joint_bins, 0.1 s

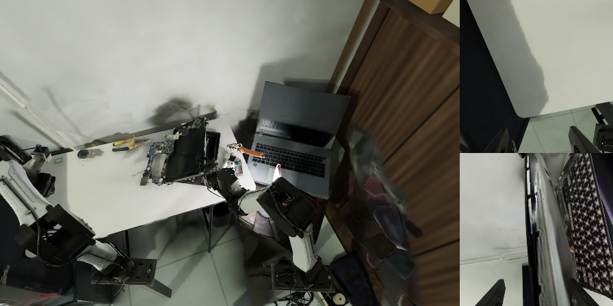R joints 47 114 51 56 5 90, 372 71 129, 74 66 -14, -10 -10 -99, 63. L joints 52 85 91 -78 0 52, 190 552 228, 18 23 -96, 1 -97 -23, 60. Camera -143 -48 948, 57 1 -82, 3 -100 1

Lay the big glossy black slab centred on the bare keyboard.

128 127 132 115 128 128 205 128 128 128 128 128 128 161
